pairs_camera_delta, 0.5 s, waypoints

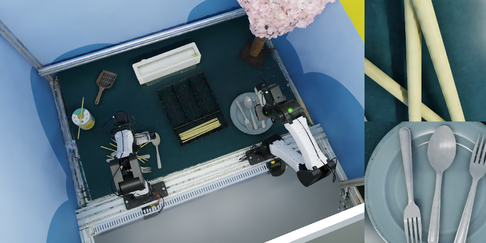R 341 -52 1247, -12 -7 99, 94 -32 9, 22. L -231 117 1377, 3 30 95, 30 91 -30, 15. Camera 1364, 0 -30 -95

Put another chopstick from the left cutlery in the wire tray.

R: position x=+0 y=+0 z=+0 rotation rx=+0.0 ry=+0.0 rz=+0.1 grip=+1 | L: position x=+0 y=-8 z=-22 rotation rx=+0.3 ry=-0.4 rz=+0.1 grip=-15
